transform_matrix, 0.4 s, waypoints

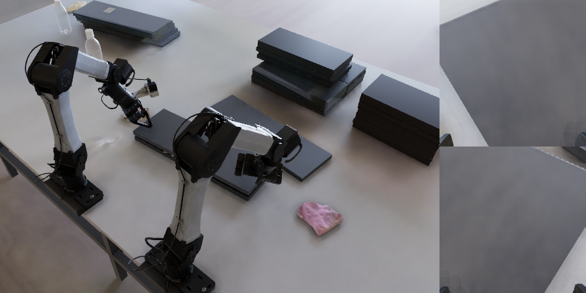R 372 -191 66, 26 44 -86, 57 -79 -23, 93. L 333 269 69, 38 -38 -84, -43 -88 20, 95. Camera -326 -648 937, 56 48 -67, 65 -76 0
right matrix: 0.774 0.575 0.265 0.372 0.432 -0.786 0.442 -0.191 0.462 -0.228 -0.857 0.066; gripper: 0.093
left matrix: 0.819 -0.430 0.380 0.333 -0.285 -0.880 -0.380 0.269 0.497 0.203 -0.844 0.069; gripper: 0.095

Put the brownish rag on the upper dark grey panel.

right matrix: 0.852 0.467 0.235 0.380 0.378 -0.861 0.341 -0.244 0.361 -0.202 -0.910 0.084; gripper: 0.084
left matrix: 0.931 -0.169 0.323 0.340 -0.078 -0.958 -0.275 0.307 0.356 0.231 -0.905 0.085; gripper: 0.084
